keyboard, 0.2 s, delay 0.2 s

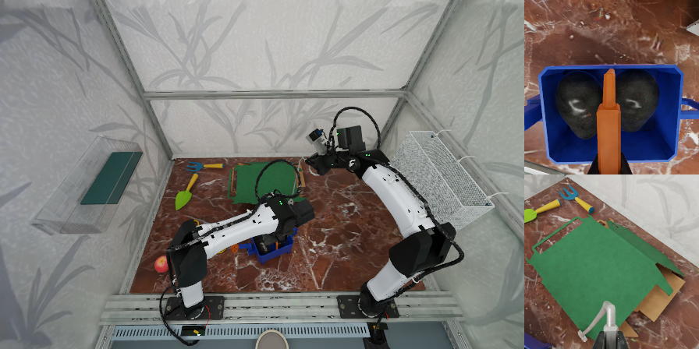R 170 577 555, -59 60 54, 70 3 72, 9. L 35 727 339, -10 95 29, 93 -2 38, 12. Camera 882, 0 76 65, 100 1 0

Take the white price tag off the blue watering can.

R> d24 r5 s13 e4 x9 L> x12
